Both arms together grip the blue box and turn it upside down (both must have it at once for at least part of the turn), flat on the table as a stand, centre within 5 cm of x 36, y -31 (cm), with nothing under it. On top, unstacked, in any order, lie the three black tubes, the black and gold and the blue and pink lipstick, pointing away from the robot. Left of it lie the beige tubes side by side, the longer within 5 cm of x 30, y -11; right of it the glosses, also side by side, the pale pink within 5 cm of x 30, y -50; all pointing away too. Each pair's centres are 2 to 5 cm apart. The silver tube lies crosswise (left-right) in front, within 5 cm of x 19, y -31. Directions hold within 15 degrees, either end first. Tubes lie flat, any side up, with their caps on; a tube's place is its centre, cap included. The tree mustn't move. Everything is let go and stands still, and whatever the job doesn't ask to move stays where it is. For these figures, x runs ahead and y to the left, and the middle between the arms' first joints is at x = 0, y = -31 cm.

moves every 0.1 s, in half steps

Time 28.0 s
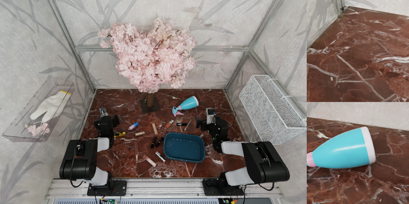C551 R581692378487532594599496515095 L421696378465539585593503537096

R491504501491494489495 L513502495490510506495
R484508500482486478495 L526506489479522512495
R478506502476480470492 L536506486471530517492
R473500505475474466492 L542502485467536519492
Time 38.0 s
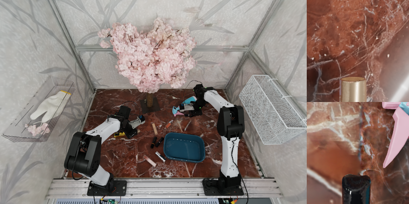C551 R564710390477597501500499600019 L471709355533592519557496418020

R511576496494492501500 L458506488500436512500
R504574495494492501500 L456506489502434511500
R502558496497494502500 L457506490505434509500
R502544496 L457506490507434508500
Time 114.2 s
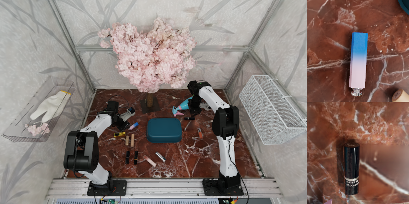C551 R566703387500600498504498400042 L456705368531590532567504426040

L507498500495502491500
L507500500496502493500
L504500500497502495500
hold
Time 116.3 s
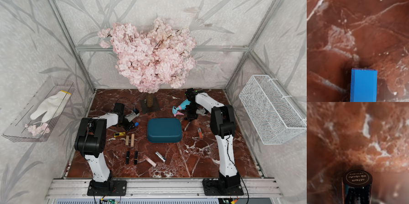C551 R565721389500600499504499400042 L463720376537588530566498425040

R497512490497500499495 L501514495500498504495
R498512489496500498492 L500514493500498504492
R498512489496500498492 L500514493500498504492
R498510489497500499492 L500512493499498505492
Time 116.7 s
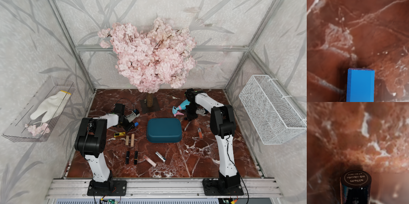C551 R565721388500600498504498400030 L463721375536588530567498425029

R500508493497502499492 L499506498499498503492
R501504497499502498492 L498502501501498502492
R501498502502502499492 L497502499500500500492
R499498503502500499492 L499502498500500500492
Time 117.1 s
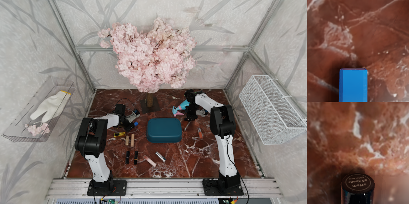C551 R565722387500600497503497400020 L463721375535589531567499426019

R501498502502500499492 L499500498500500500492
R501498502500500500492 L499500498500500500495
R501498502500500500495 L499500498500500500495
R500498500500500500506 L499500498500500500506
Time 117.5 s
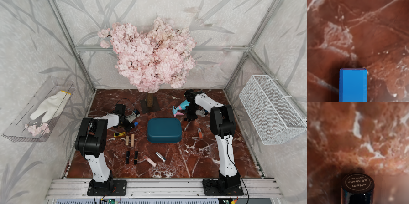C551 R565722387500600497503497400019 L463721375535589531567499426019

R501476502 L499478498
R501454502 L499456498
R501432502 L499434498
R501418502 L498412501
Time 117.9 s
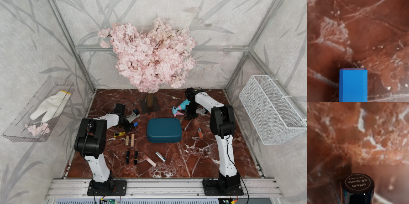C551 R565719388500600497503497400019 L463720373534590528567498426019

R502434496 L501420509
R502452492 L500440507
R503468489 L501466502
R502472492 L500476500
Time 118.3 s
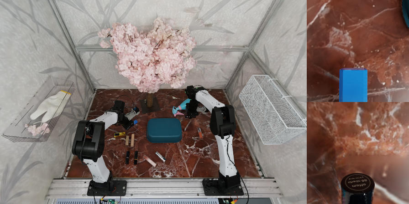C551 R565715388500600496503496400019 L463713374534589529567498426019

R501472497 L500474504
R500472500 L500472507
R501472502 L501472509
R500472504 L502476511
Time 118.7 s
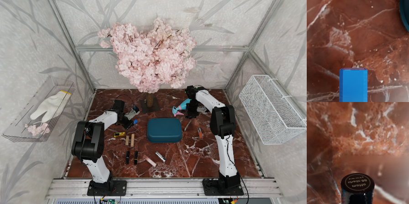C551 R565713387500600495503495400019 L463711374534589529567499426019

R499476505505500501500 L502486508
R500486504 L501496502
hold
R500506500
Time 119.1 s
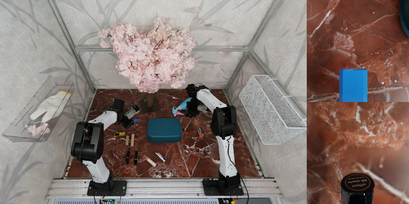C551 R565710388500600498503498400019 L463710375535589530567499426019

R500506500
R500506500
R500506500
R500506500
R500506500
R500506500
R500506500
R500506500
R491492493499484503500 L506490475494490501500
R485478486501468506500 L512476449489478504500
R477466481502456511500 L524462435485468506500
R471454475504448514500 L534458427482462508500
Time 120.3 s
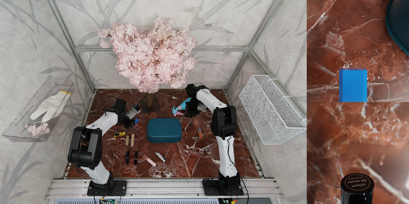C551 R564709387498600498515498401019 L467703370532589532572499431019

R469446472505444516500 L540464437480456509500
R470446469505442516500 L538470443478452513500
R468450465505440516500 L541468460482448513500
R467456464503440517500 L548458474488446512500
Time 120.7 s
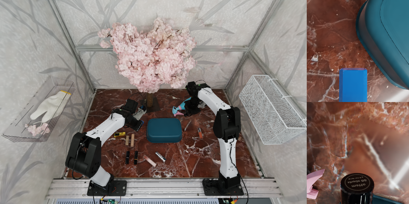C551 R560702385493600501536503407019 L476698362525592529581497441019

R466458462503440517500 L552462486494446510500
R464460463506440518500 L553470492497444511500
R461464461507440517500 L557488502499444510500
R460464459508440518500 L557506510499444510500
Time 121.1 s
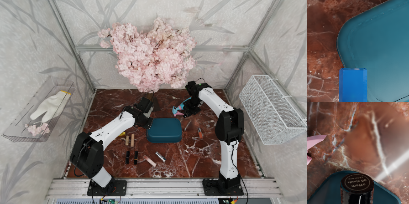C551 R556696380486599500561508422019 L491689361517593534592497461019

R455468459510440517500 L557518518502444511500
R454472462511442519500 L558518524507444508500
R453478463513442518500 L557524527510446506500
R450482467514442520500 L556532528514446504500
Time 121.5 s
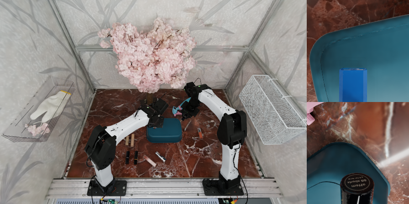C551 R550694374481598498579514440019 L504690363510592538598498481019

R450486469517442520500 L533554525514454504500
R450486469518442522500 L515570521514460504500
R450492469520442523500 L498572520512472505500
R449494472520442523500 L491572517510480506500
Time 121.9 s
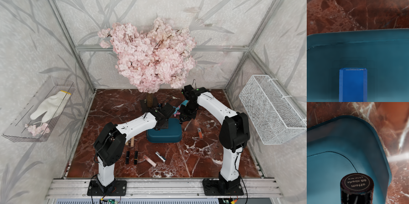C551 R545694368475597497590522463019 L509698364504590542600497496019

R452506477520442523500 L491556512507488505500
R455514482523444524500 L493538511506492506500
R466524490519454521500 L493526509506494506514
R473524497516466519500 L491522508505494509510
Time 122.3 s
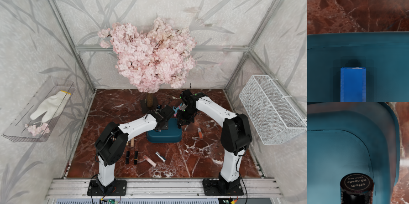C551 R541698364470595495595529486019 L509701365505590544600496498027

R476518507515474517500 L489524504503494510505
R477512509514480515500 L488526503502496511500
R480512505511486515500 L488524500501496509500
R483512503507490512500 L490518499500498507500
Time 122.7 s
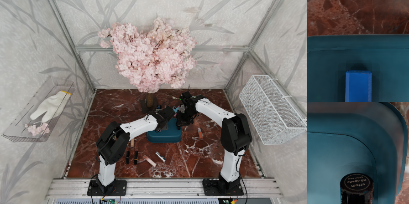C551 R540702364468595496595531493019 L508703366501589545600499499029

R485512502506492510500 L495508499
R486512504506494510500
R485514502506494510500
R487508501503494510500
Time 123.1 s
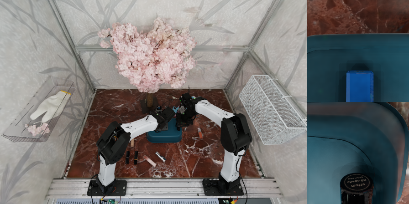C551 R540704365468595497595532494019 L508704366500589545600500500029

R485502502503494510500
R485498502503494510500
R485498502503494510500
R487498501503494510500
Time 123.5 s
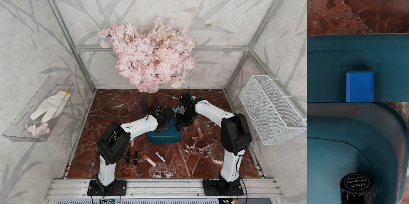C551 R540704365467594498594533494019 L508704366500589545600500500029

R487498501503494510500
R488500500502496508500
R492498498500496504500
R496498500
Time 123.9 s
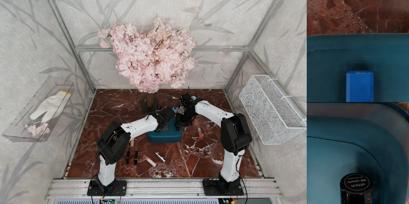C551 R538704365464593498593536497019 L508704366500589545600500500029

hold
hold
L499474498
L499446498
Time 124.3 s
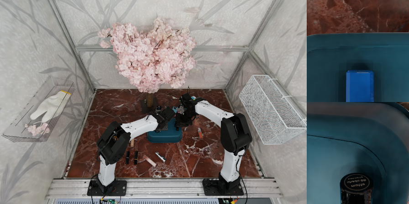C551 R538704365464593497593536497019 L508704366500589545600501500029

R500498500500502500514 L487428487
R500498500500502500510 L476420475
R500498500500502500506 L457440454
L446460439
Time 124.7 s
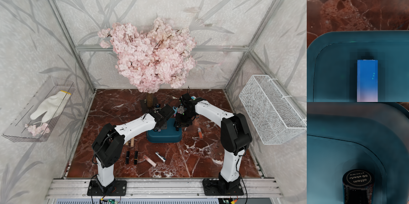C551 R538704365464593497593536497030 L504696362499589545600501500029

R500470500502500499500 L439486431499500498505
R500442500 L442500432499500498505
R492424486503488494500 L448498440502500496505
R491420468503476489500 L452496442505500493500
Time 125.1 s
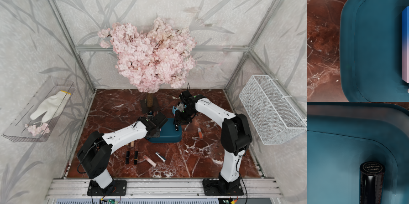C551 R536697366463593498593537500030 L493698350497591542600504499034

R484454437502468483505 L454492446507498491500
R486488418500464477505 L455494447508498490500
R487512410501464474505 L454496448507498491500
R488522412503464473500 L452500447508498493500
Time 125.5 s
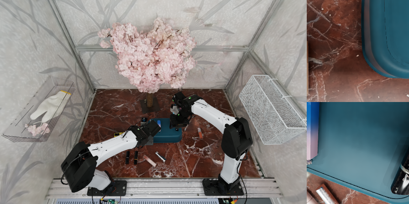C551 R529693354471595493593530519036 L485700340498591542600503499034

R487524419505466474500 L451500448508498493505
R486522425509466476500 L451502448506498494505
R484520428510466478500 L449502449507498496500
R481520432510466478500 L447504445505498497500
